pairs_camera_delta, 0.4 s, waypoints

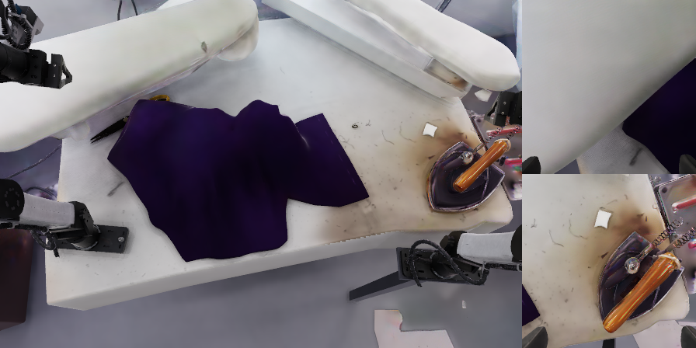R 539 -117 727, 3 1 100, 98 19 -3, 90. L -470 -216 735, 3 -6 100, 99 10 -2, 94. Camera 899, 1 -42 -91

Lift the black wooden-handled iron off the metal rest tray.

R: position x=+18 y=+38 z=+24 rotation rx=+0.5 ry=+1.2 rz=+19.9 grip=-9
